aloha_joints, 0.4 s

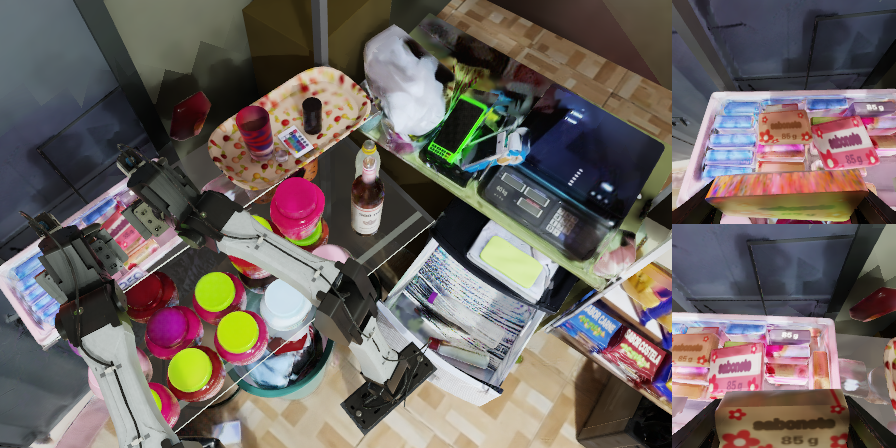R joints 21 111 117 -42 9 7, 520 -23 401, 80 13 -59, 16 -99 -1, 82. L joints -10 101 104 -41 -11 -8, 497 138 402, 80 5 -60, 6 -100 0, 84. Camera -69 16 1231, 35 -29 -89, -64 -77 0
[-0.169, 1.755, 1.817, -0.719, -0.183, -0.136, 0.91, 0.363, 1.939, 2.033, -0.731, 0.162, 0.125, 0.89]

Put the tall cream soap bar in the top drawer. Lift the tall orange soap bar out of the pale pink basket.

[-0.169, 1.755, 1.817, -0.719, -0.183, -0.136, 0.47, 0.358, 1.831, 1.910, -0.721, 0.165, 0.124, 0.45]
